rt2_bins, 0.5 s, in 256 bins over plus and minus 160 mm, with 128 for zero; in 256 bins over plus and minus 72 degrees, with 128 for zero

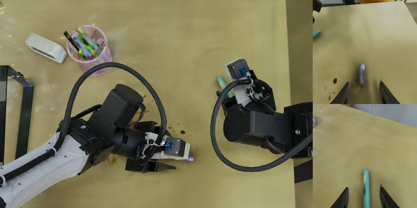R 218 -169 55, 78 13 -61, 16 -99 -2, 45. L 128 -4 45, -37 -64 -67, -87 49 1, 44. Camera 5 2 873, 28 -1 -96, -32 -94 -8

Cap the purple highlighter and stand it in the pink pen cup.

0 139 131 108 129 128 130 127 124 115 107 128 128 129 133
